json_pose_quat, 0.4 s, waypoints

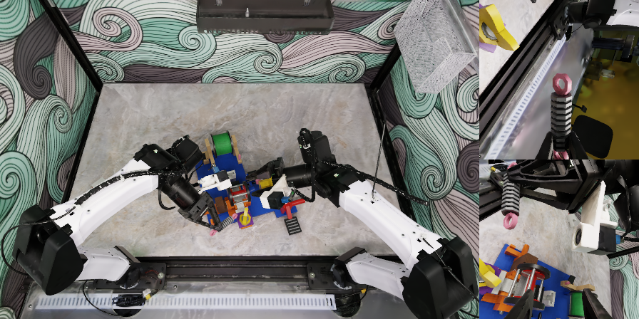R 199 -41 216, -3 92 -40, 63 32 70, 46. L 97 51 203, -52 -67 -53, -32 -43 85, 16. Camera -90 0 890, 48 -1 -88, 0 -100 1
{"right": {"position": [0.199, -0.041, 0.216], "rotation": [0.196, -0.273, -0.789, -0.514], "gripper": 0.046}, "left": {"position": [0.097, 0.051, 0.203], "rotation": [0.457, 0.830, -0.278, -0.157], "gripper": 0.016}}

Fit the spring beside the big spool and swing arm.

{"right": {"rotation": [0.194, -0.274, -0.788, -0.517]}, "left": {"position": [0.142, 0.031, 0.218], "rotation": [0.533, 0.816, -0.099, -0.201], "gripper": 0.000}}
